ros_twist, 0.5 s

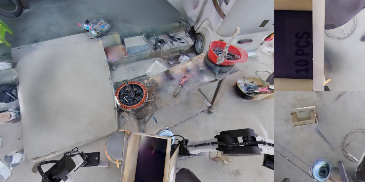R -102 -742 692, -6 -25 -97, -84 54 -9, 65. L -247 -16 713, 15 -56 -81, -93 21 -31, 6. Camera -96 -50 1529, 52 -3 -86, -9 -100 -2

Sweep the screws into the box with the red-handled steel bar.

right_twist: {linear: {x: 0.000, y: 0.000, z: 0.000}, angular: {x: 0.00, y: 0.00, z: 0.00}}
right_gripper: {position: 0.066}
left_twist: {linear: {x: -0.005, y: 0.010, z: -0.042}, angular: {x: 0.04, y: 0.09, z: 0.09}}
left_gripper: {position: 0.000}
